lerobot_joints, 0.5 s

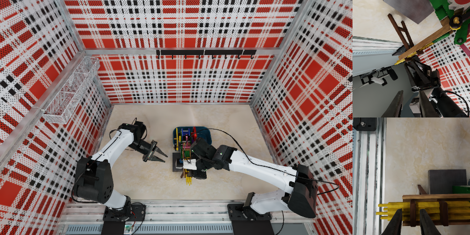R joints 55 79 60 -45 -16 -32, 147 -10 150, -2 52 -86, 100 2 -1, 23. L joints -12 88 66 -76 59 -51, 200 111 196, -26 -82 -51, 76 -51 42, 21. Camera -125 52 895, 64 0 -77, -1 -100 0
{"right_j1.pos": 55.2, "right_j2.pos": 78.7, "right_j3.pos": 60.0, "right_j4.pos": -44.8, "right_j5.pos": -16.4, "right_j6.pos": -31.6, "right_grip.pos": 25, "left_j1.pos": -12.0, "left_j2.pos": 87.7, "left_j3.pos": 65.5, "left_j4.pos": -75.7, "left_j5.pos": 59.0, "left_j6.pos": -51.2, "left_grip.pos": 24}

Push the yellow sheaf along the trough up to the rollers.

{"right_j1.pos": 55.2, "right_j2.pos": 79.1, "right_j3.pos": 58.8, "right_j4.pos": -44.2, "right_j5.pos": -15.1, "right_j6.pos": -31.7, "right_grip.pos": 26, "left_j1.pos": -12.0, "left_j2.pos": 87.7, "left_j3.pos": 65.5, "left_j4.pos": -75.7, "left_j5.pos": 59.0, "left_j6.pos": -51.2, "left_grip.pos": 23}
